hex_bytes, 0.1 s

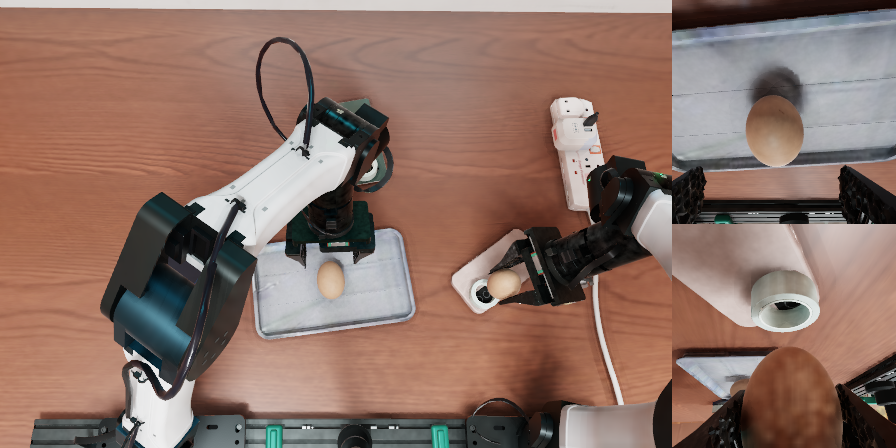R 244 693 148, -56 82 -13, 23 0 -97, 43. L -2 707 189, 2 94 -33, 100 -1 4, 69. Camera 785, 1 95 32, 100 -1 0

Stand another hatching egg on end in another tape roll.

81F7F68407F77FE7FA9907F87F687C8097FA7D549F
